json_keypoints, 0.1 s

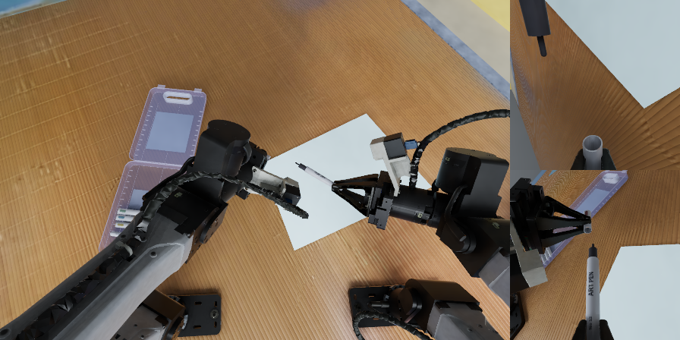R 216 -103 119, 39 84 -37, 62 -54 -57, 11. L 295 40 98, 60 -47 -65, -54 36 -76, 11. Camera 87 67 560, 36 -3 -93, -4 -100 1
{"right": {"points": [168.4, -204.0, 163.6, 206.1, -94.8, 127.7, 225.2, -111.4, 110.4]}, "left": {"points": [223.5, 97.1, 176.4, 286.5, 46.0, 86.6, 303.4, 34.7, 110.4]}}

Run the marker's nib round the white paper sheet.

{"right": {"points": [177.9, -200.9, 196.1, 194.1, -99.6, 133.0, 209.8, -109.1, 125.1]}, "left": {"points": [241.4, 128.4, 181.5, 306.5, 76.7, 94.3, 317.6, 69.5, 109.2]}}
